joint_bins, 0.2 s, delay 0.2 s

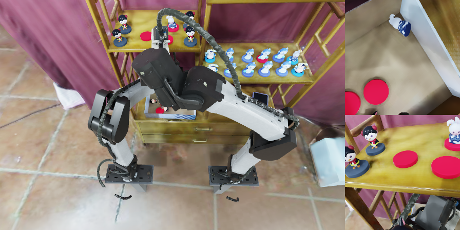R joints 76 88 113 -52 55 34, 219 90 473, 92 30 -26, 26 -95 -19, 23. L joints -25 95 69 -32 11 4, 363 25 133, 39 -39 -84, -56 -82 12, 0. Camera -196 17 839, 52 3 -85, 2 -100 -2

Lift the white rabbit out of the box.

124 138 142 131 126 116 54 126 139 134 133 127 128 0
